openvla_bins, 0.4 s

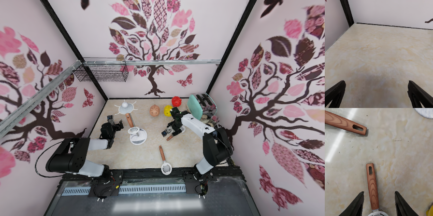R 66 198 758, -31 63 71, -54 -73 41, 48. L -407 121 826, -19 -47 86, 98 -14 14, 95. Camera 799, 0 -64 -77

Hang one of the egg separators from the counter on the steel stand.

130 140 150 122 133 116 129 128 128 128 128 128 128 255
